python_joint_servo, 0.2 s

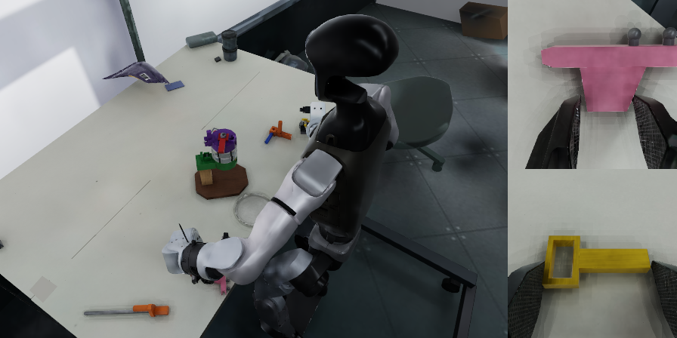R joints 11 -27 12 3 53 -12 -57, 190 -348 10, 44 -74 -51, -86 -51 0, 64. L joints -23 70 -36 26 34 -59 -55, 154 282 17, -17 -12 -98, -60 80 0, 32. Camera -109 506 825, 34 -54 -77, -84 -53 0
right.servo_j([0.187, -0.476, 0.207, 0.050, 0.927, -0.217, -1.000])
right.gripper.move(0.064)
left.servo_j([-0.403, 1.228, -0.636, 0.450, 0.599, -1.027, -0.955])
left.gripper.move(0.032)

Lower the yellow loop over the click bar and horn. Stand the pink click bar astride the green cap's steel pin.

right.servo_j([0.213, -0.514, 0.196, -0.052, 0.950, -0.173, -1.053])
right.gripper.move(0.051)
left.servo_j([-0.389, 1.279, -0.624, 0.387, 0.518, -1.009, -1.006])
left.gripper.move(0.020)
